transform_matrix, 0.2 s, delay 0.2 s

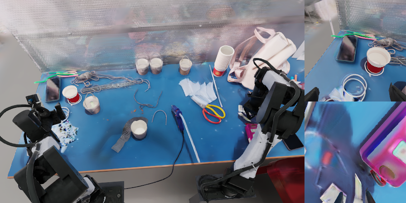R 300 -453 39, -20 -11 -97, -61 79 4, 25. L 339 461 153, 90 25 -37, 27 -96 1, 88. Camera -95 36 828, 54 -2 -84, -7 -100 -1
right matrix: -0.765 -0.613 -0.199 0.300 -0.605 0.789 -0.108 -0.453 0.223 0.038 -0.974 0.039; gripper: 0.025
left matrix: 0.353 0.269 0.896 0.339 0.106 -0.963 0.247 0.461 0.929 0.008 -0.369 0.153; gripper: 0.088

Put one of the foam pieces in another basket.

right matrix: -0.768 -0.613 -0.185 0.301 -0.603 0.790 -0.111 -0.444 0.214 0.027 -0.977 0.031; gripper: 0.026
left matrix: 0.354 0.269 0.896 0.339 0.106 -0.963 0.247 0.461 0.929 0.008 -0.370 0.153; gripper: 0.087
